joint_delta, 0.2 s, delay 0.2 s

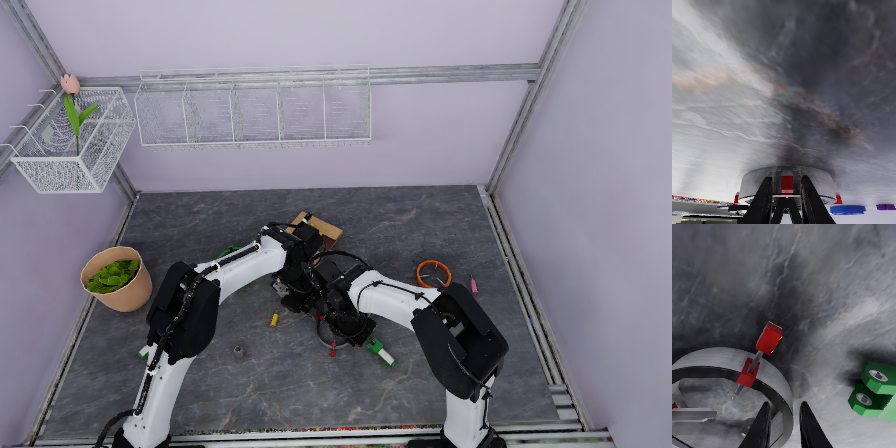R joints 40 106 68 -52 1 78, 251 -96 20, 1 0 -100, -62 -78 -1, 22. L joints -37 132 105 -63 25 -89, 310 -18 25, -26 -34 -90, 79 -61 0, 22. Camera -106 -60 888, 63 -1 -78, -2 -100 -1

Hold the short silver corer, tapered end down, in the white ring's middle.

R500490514469499499501 L539445482476480594500
